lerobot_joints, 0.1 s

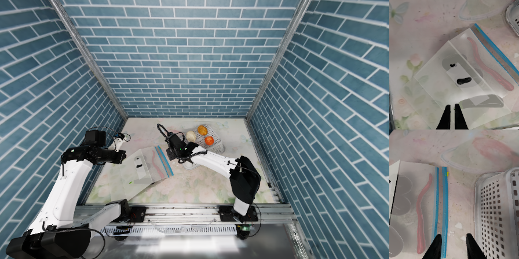R joints 53 104 81 -28 6 21, 307 71 152, 46 45 -77, 53 -83 -17, 29. L joints 11 64 65 -67 9 19, 248 324 203, 43 -8 -90, -17 -99 0, 6. Camera -57 -61 801, 64 -1 -77, -1 -100 1
{"right_j1.pos": 52.5, "right_j2.pos": 103.6, "right_j3.pos": 81.2, "right_j4.pos": -28.1, "right_j5.pos": 5.7, "right_j6.pos": 21.4, "right_grip.pos": 31, "left_j1.pos": 11.2, "left_j2.pos": 64.2, "left_j3.pos": 65.4, "left_j4.pos": -67.0, "left_j5.pos": 9.0, "left_j6.pos": 18.5, "left_grip.pos": 7}

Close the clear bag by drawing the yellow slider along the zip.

{"right_j1.pos": 52.9, "right_j2.pos": 101.3, "right_j3.pos": 80.5, "right_j4.pos": -27.9, "right_j5.pos": 7.3, "right_j6.pos": 21.8, "right_grip.pos": 32, "left_j1.pos": 11.5, "left_j2.pos": 64.1, "left_j3.pos": 65.7, "left_j4.pos": -66.4, "left_j5.pos": 9.7, "left_j6.pos": 18.8, "left_grip.pos": 6}
